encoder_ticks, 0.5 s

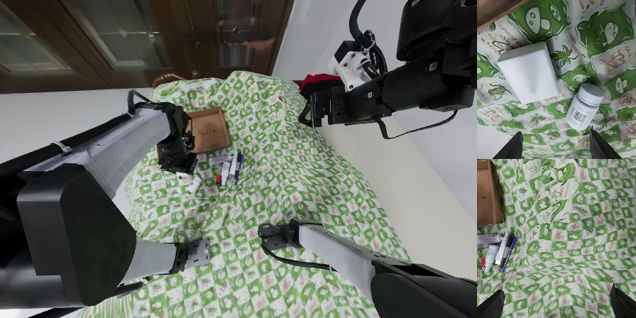R joints -13 78 99 -85 -6 -11, 278 -233 326, 46 1 -89, 0 -100 -1, 92. L joints -9 102 72 -72 -3 8, 264 160 89, -20 9 -98, -30 -95 -3, 57. Camera 89 17 568, 39 -13 -91, -15 -99 7
1902,2939,3174,1086,1981,1922,92,1948,3211,2865,1227,2012,2143,57

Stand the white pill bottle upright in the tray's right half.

1902,2939,3174,1086,1981,1922,92,1836,3296,2936,1067,1959,2191,56
